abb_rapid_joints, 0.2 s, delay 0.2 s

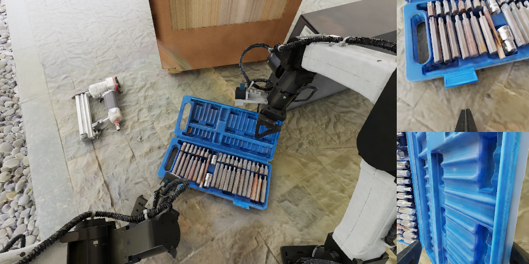R joints 9 123 99 -76 -18 -63, 358 -200 72, -21 28 -94, 91 -30 -30, 91. L joints -76 74 25 -9 -28 -36, 145 67 44, 57 -33 -75, -51 -86 -1, 0. Camera 56 0 566, 49 -2 -87, -2 -100 1
T_ROB_R: MoveAbsJ [9.3,122.6,99.0,-76.2,-18.3,-62.6], vmax, fine, tool0;
T_ROB_R: g_MoveTo 91.2;
T_ROB_L: MoveAbsJ [-75.5,73.9,25.0,-9.2,-28.2,-36.4], vmax, fine, tool0;
T_ROB_L: g_MoveTo 0.0;

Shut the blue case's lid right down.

T_ROB_R: MoveAbsJ [9.6,121.3,97.5,-75.8,-18.3,-62.1], vmax, fine, tool0;
T_ROB_R: g_MoveTo 91.7;
T_ROB_L: MoveAbsJ [-76.0,75.3,23.8,-7.1,-27.5,-37.1], vmax, fine, tool0;
